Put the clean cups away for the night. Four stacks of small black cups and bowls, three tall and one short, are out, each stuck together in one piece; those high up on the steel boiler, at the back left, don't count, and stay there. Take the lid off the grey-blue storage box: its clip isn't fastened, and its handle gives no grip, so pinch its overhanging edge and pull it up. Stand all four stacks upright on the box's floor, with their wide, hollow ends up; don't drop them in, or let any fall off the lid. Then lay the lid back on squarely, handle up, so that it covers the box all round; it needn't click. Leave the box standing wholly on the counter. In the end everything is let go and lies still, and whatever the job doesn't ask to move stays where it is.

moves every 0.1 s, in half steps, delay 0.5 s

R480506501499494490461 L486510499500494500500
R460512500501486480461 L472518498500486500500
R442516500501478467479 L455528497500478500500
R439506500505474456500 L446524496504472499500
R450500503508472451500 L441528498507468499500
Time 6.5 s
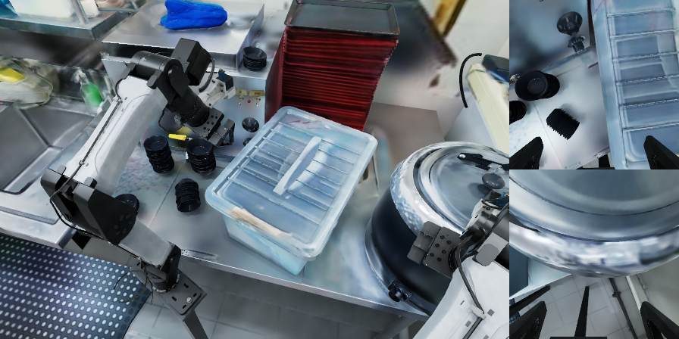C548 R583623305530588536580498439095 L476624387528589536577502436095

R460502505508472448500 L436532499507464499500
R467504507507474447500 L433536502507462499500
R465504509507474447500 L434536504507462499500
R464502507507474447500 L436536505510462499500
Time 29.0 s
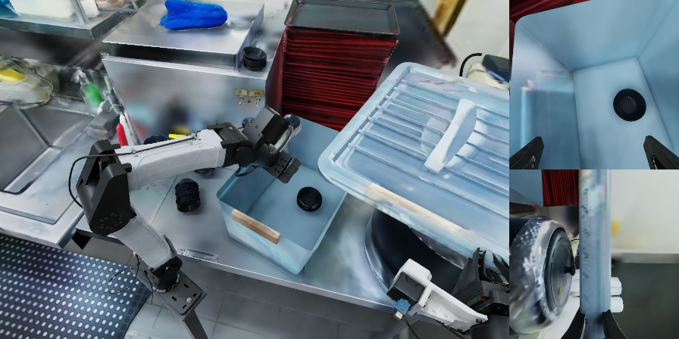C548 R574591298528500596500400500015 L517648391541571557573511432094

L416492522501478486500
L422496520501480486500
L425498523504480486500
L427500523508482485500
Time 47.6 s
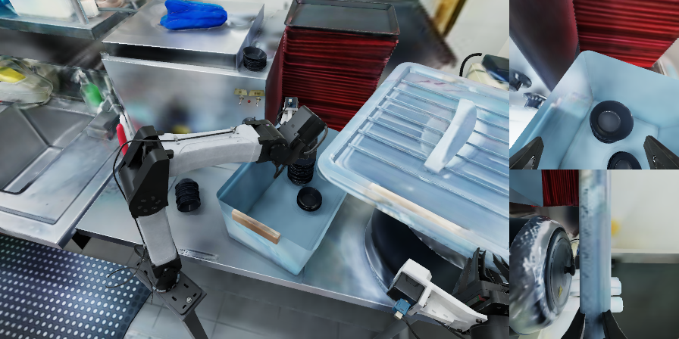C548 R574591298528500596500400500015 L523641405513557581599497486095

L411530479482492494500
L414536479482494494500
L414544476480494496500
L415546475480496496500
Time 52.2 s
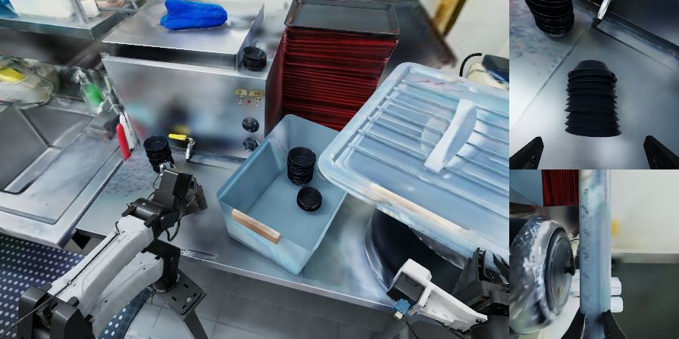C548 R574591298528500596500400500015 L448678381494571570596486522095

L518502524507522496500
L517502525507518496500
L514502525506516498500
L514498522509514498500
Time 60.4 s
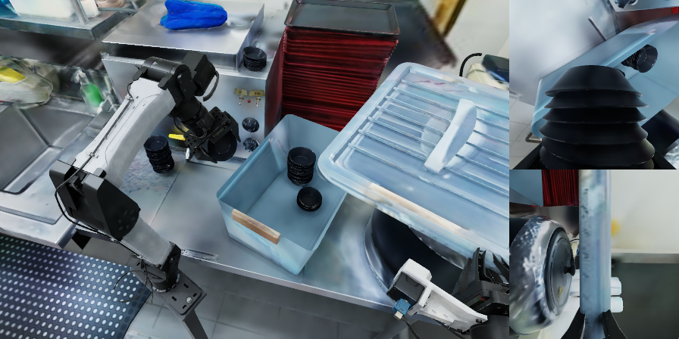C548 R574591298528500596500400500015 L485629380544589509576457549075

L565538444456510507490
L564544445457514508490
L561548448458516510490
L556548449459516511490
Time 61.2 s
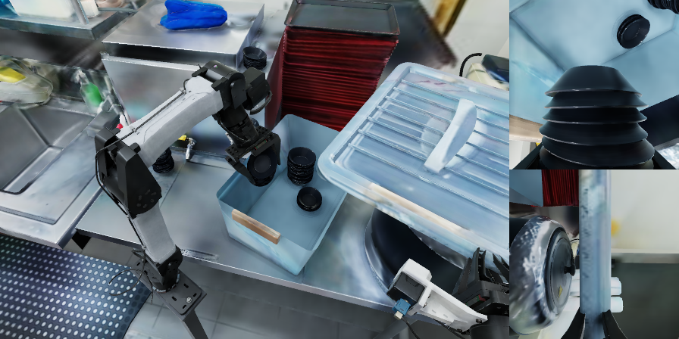C548 R574591298528500596500400500015 L509636365543587475581476553075

L538572465464522504490
L532570467466522503490
L522576468466518503490
L517582467466518503490
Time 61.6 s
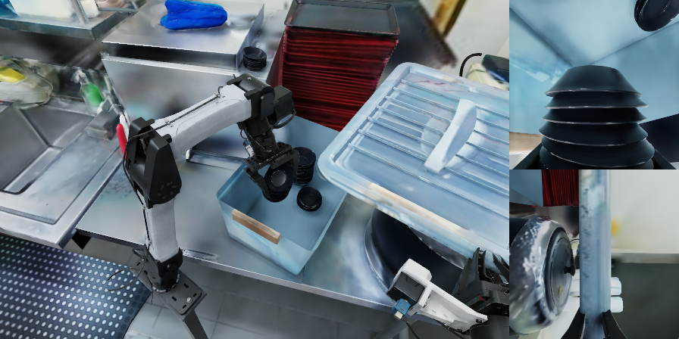C548 R574591298528500596500400500015 L518645360534585459587487547075

L508580467466514503490
L501582467470512505490
L495576467473508505490
L492566470477506504490
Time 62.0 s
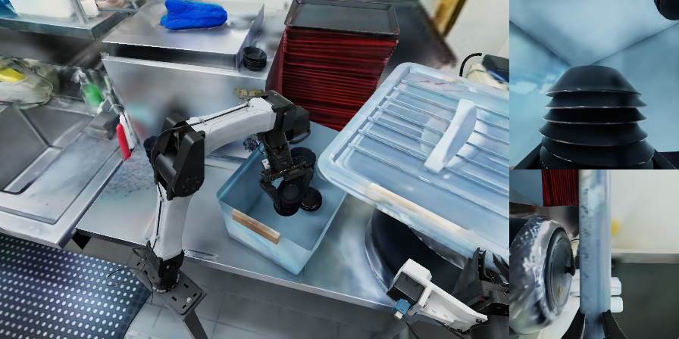C548 R574591298528500596500400500015 L525656357527580447592494539075

L491556471477504504490
L492548472478502505490
L489534472478500505490
L488528471480500507490
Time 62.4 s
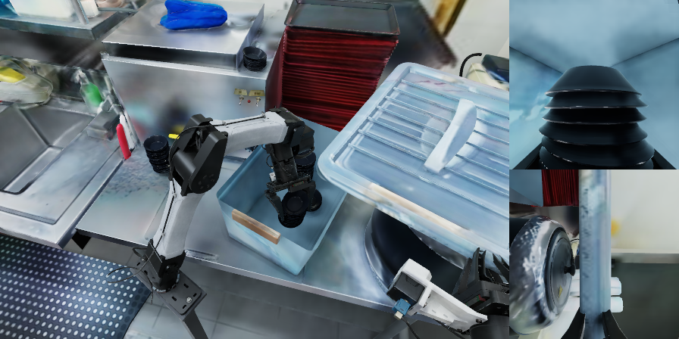C548 R574591298528500596500400500015 L528669356523576439594497533075

L484526469480500507490
L483528467478500508490
L481530466477500510490
L483530467477500510490
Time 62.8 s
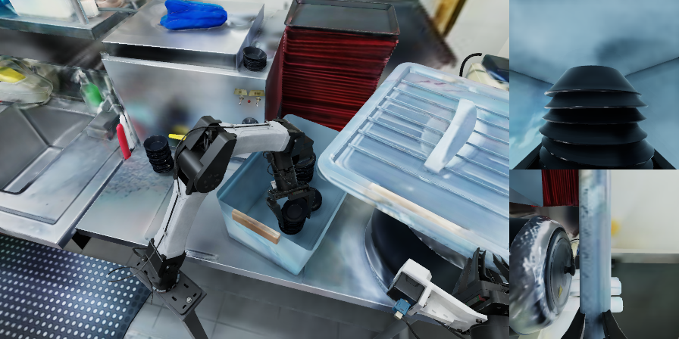C548 R574591298528500596500400500015 L528676356523575438595496531075

L483530467478500508490
L483526467479500510490
L480518467479500510490
L481514469479500510490
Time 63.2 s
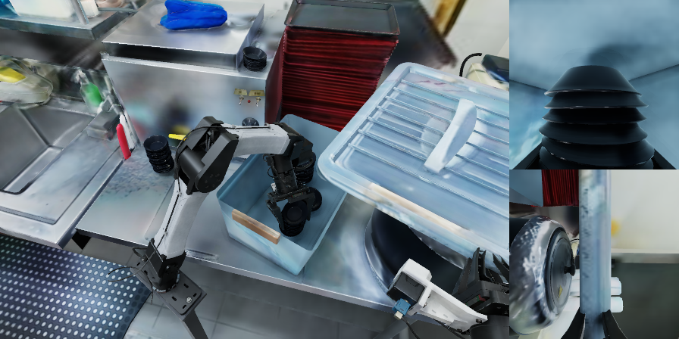C548 R574591298528500596500400500015 L528679356523575438595495530075

L480512467478500511490
L480512467478500511490
L478512466478500511490
L478510469478500511490
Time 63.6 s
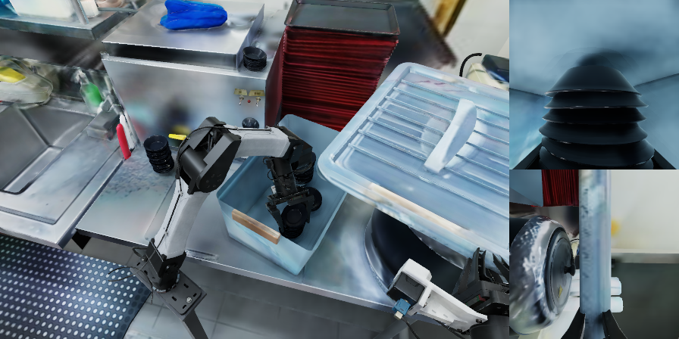C548 R574591298528500596500400500015 L529681356524575438595495530075

L482504476484500509490
L487504485491500508490
L491502492497500505490
L495502497
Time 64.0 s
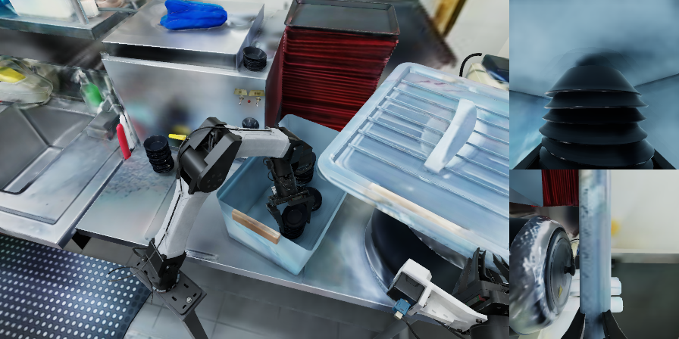C548 R574591298528500596500400500015 L529682355524574437595495530075

hold
hold
hold
hold
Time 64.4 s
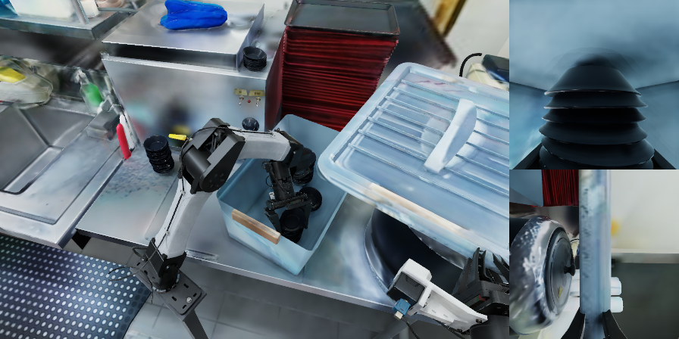C548 R574591298528500596500400500015 L527682352522569431595501531075

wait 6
L500502503501500502521
L500502503501500502521
L500502503501500502519
hold
L503498503
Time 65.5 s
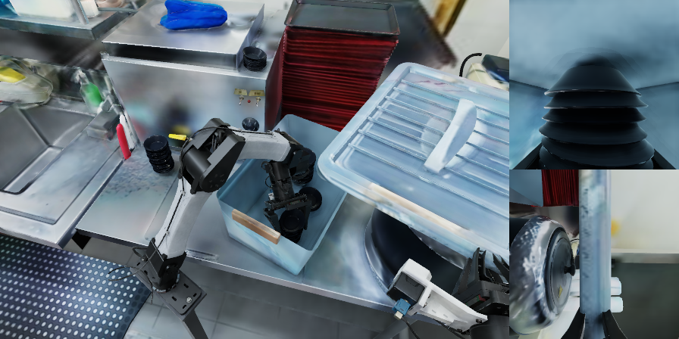C548 R574591298528500596500400500015 L526682351521569431595501531075

L504498502
L503492503
L502488506
L502484506
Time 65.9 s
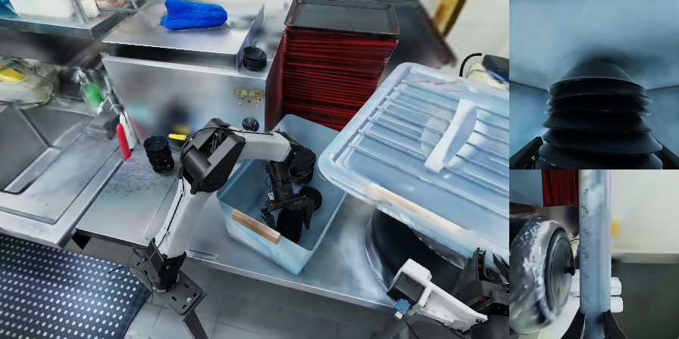C548 R574591298528500596500400500015 L526683351520570432595502530094

L504480507
L503480510
L503480510
L502480511
L499480511
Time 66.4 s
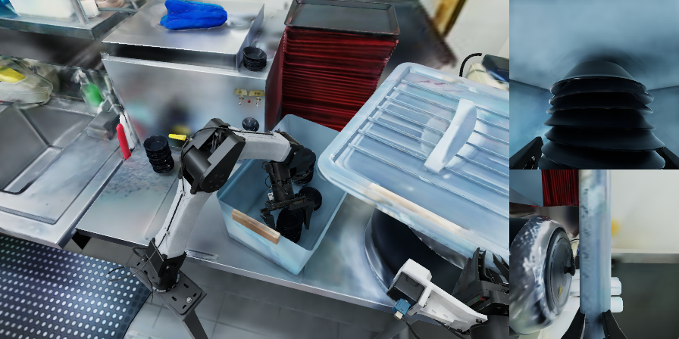C548 R574591298528500596500400500015 L525683351519570431595503530094

L499478511
L499478511
L500476513
L500476513
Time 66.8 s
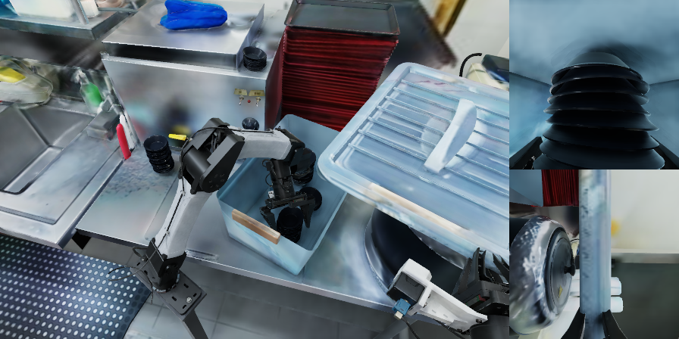C548 R574591298528500596500400500015 L526681352519570431595504530094

L499476514
L499478514
L499478514
L498478513
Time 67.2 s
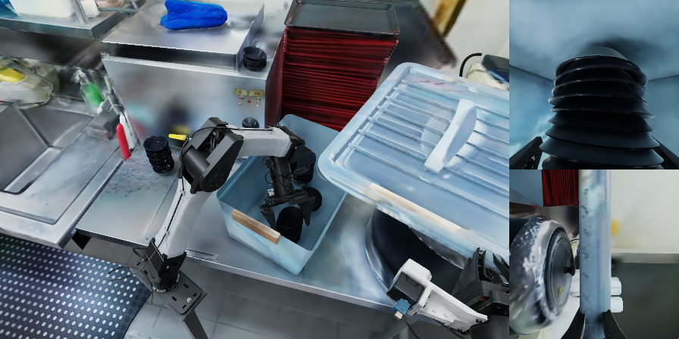C548 R574591298528500596500400500015 L525679352519570431595505530094

L498476513
L498474513
L494454518512504495500
L488436523520506496500
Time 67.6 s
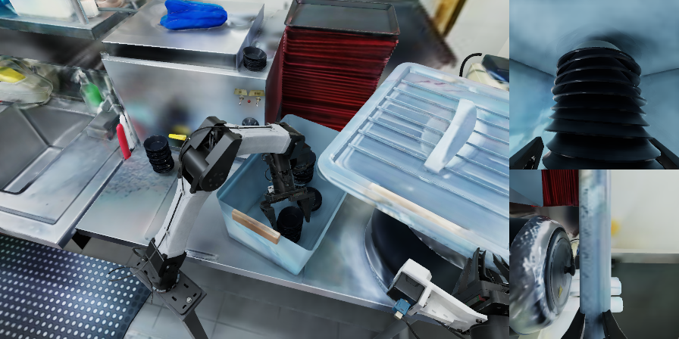C548 R574591298528500596500400500015 L525676353519569431595504531094

L481420524534510497500
L474408522547512496500
L463402521557510496500
L457404524561508498500
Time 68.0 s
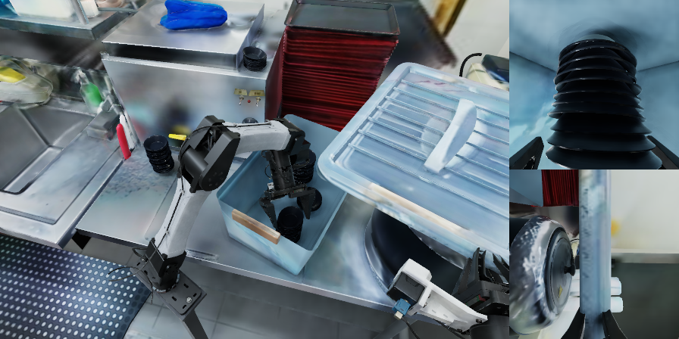C548 R574591298528500596500400500015 L525674354519570431595504530094

L447412530561504498500
L439418542562500499500
L432428550558498500500
L427436553555496500500
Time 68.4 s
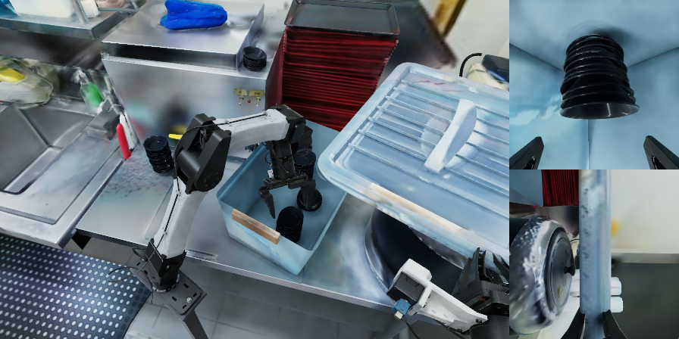C548 R574591298528500596500400500015 L523665358517579441596500527094

L429450553548494501500
L423462555544494502500
L422466556539496503500
L420468561539498503500
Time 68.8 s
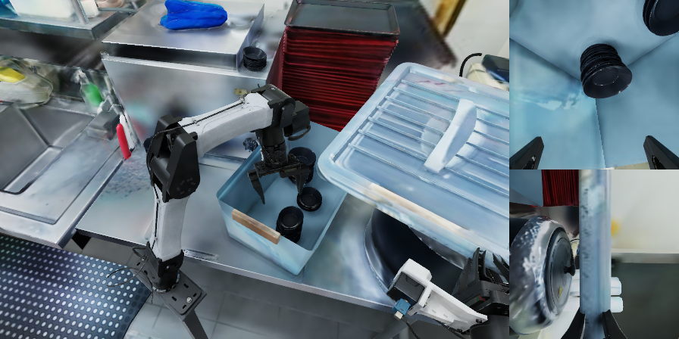C548 R574591298528500596500400500015 L516653361516592465597492522094

L438472551535502501500
L437480549532504504500
L432486553532504504500
L423488561532504504500
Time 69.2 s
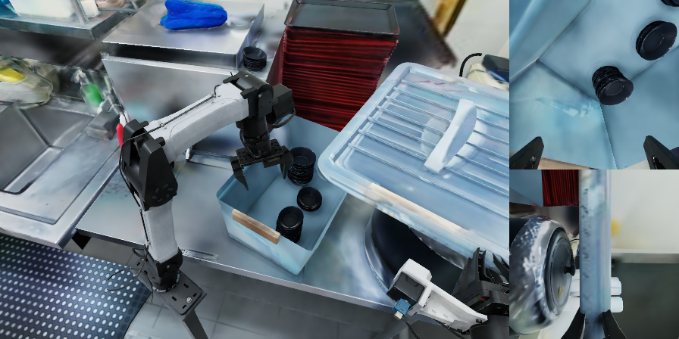C548 R574591298528500596500400500015 L505646368515598484596489524094

L439486555531504502500
L443486557531506502500
L442492558530508504500
L427498565529506506500
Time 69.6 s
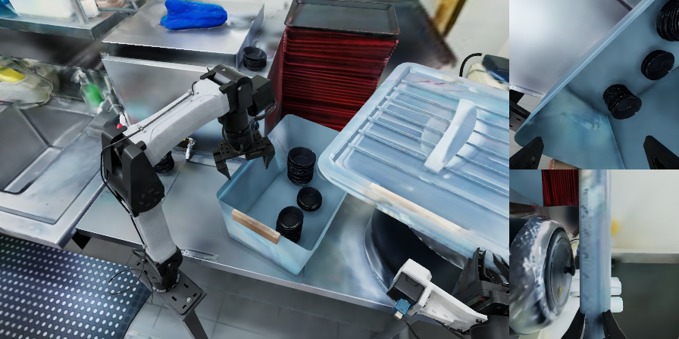C548 R574591298528500596500400500015 L494644374512599496596490525094

L443494557528508505500
L443496557529510506500
L440498559531510505500
L427502565532508507500
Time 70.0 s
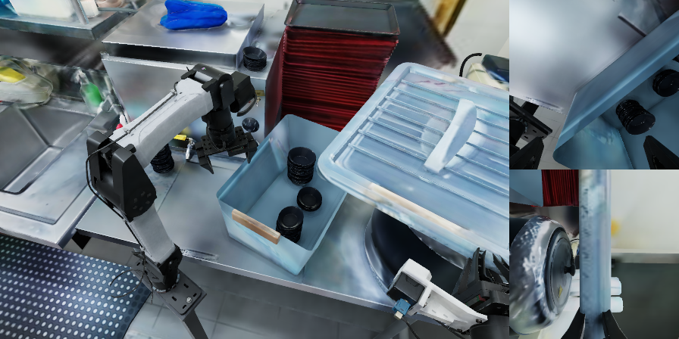C548 R574591298528500596500400500015 L483644380508600502596492526094

L443496559531508505500
L446496563532510507500
L443498565535510507500
L427502571538508510500
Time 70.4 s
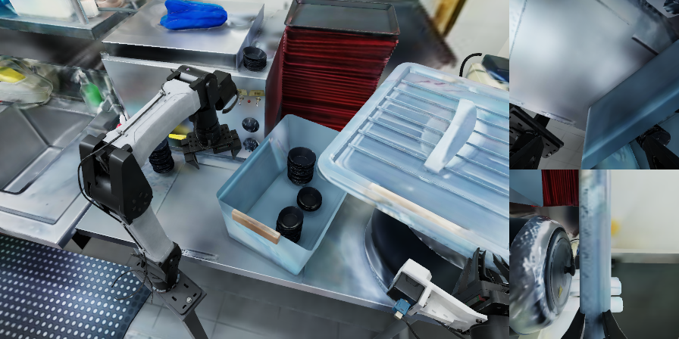C548 R574591298528500596500400500015 L472647386503600507597495526094

L441494564536508508500
L442492568539508509500
L438492572540508510500
L425496575542506512500
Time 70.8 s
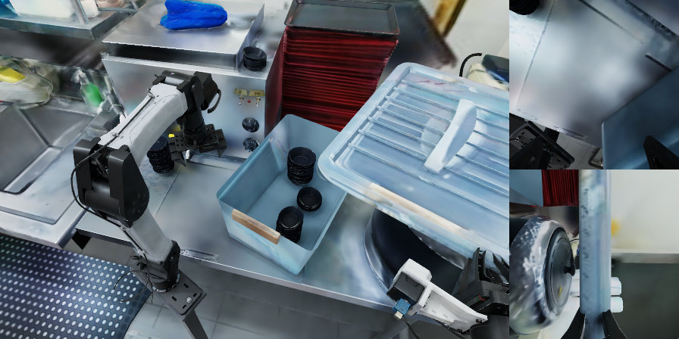C548 R574591298528500596500400500015 L462650391500599513597497525094

L441490569539508511500
L441486572540508510500
L436484576542508512500
L422488581543506513500
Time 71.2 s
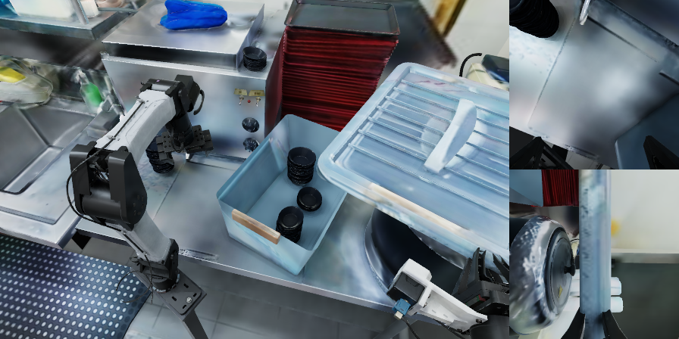C548 R574591298528500596500400500015 L452654397497598520597498525094

L441482572539508511500
L445482574539510511500
L449482573538510510500
L445488568535508510500
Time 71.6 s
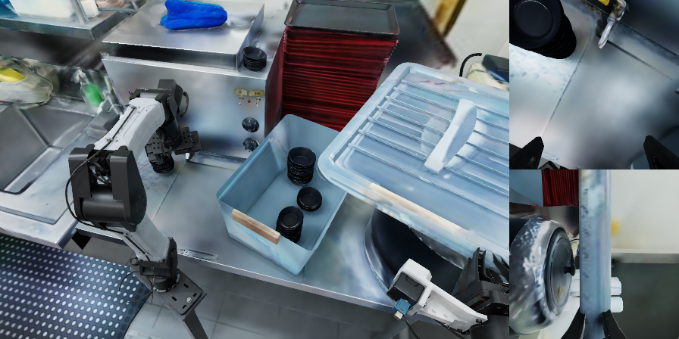C548 R574591298528500596500400500015 L442659403493596527597500525094

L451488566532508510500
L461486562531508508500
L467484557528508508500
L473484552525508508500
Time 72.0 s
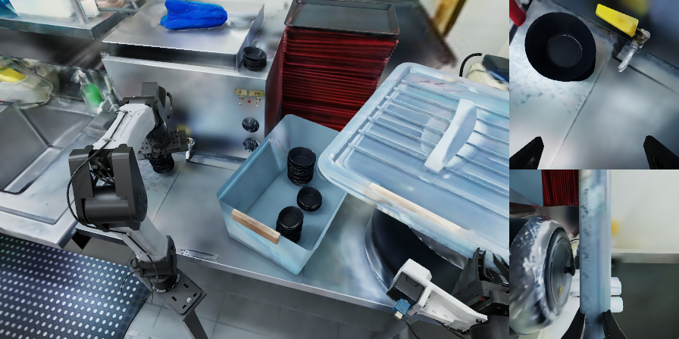C548 R574591298528500596500400500015 L432661409490593536597501525094

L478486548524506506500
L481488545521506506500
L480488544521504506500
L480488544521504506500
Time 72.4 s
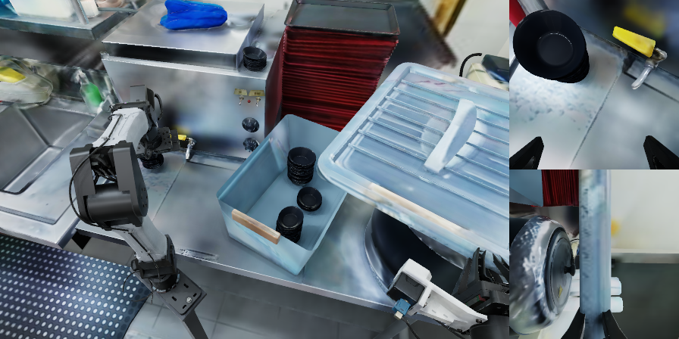C548 R574591298528500596500400500015 L425663413488590542597502524094

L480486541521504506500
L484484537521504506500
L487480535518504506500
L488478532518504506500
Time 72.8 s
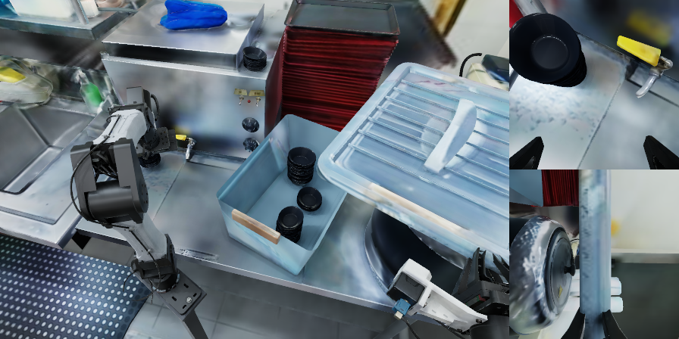C548 R574591298528500596500400500015 L423665416488589544597502523094

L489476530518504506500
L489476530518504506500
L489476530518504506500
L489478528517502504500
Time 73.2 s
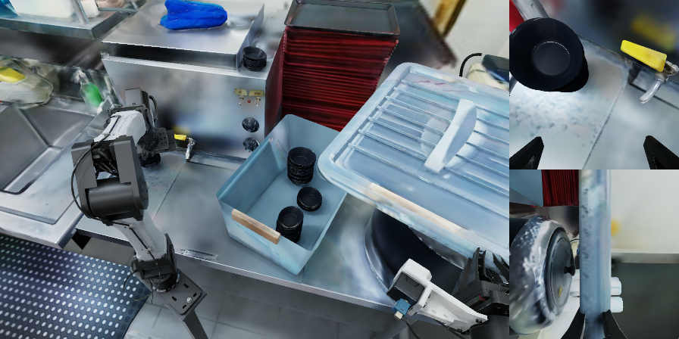C548 R574591298528500596500400500015 L421666417488588545597502523094

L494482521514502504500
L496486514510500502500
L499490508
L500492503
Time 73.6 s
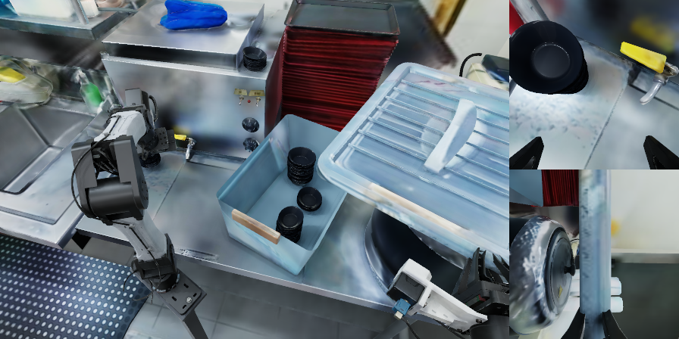C548 R574591298528500596500400500015 L421666418488588547597502522094

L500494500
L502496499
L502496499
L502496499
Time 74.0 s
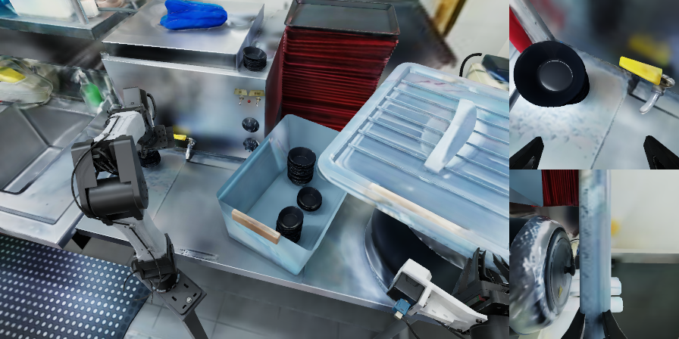C548 R574591298528500596500400500015 L420664421487585552598502522094

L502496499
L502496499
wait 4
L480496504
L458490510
